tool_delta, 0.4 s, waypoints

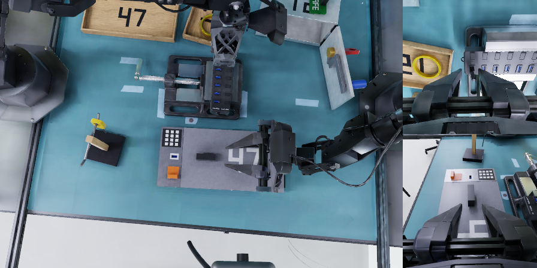R 75 700 90, -91 42 5, 5 0 100, 32. L 56 713 356, -2 100 0, -6 -1 -100, 25. Camera 790, 1 98 20, 100 -1 0

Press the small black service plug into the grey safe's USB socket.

R500501499499499499499 L498504505500498500499
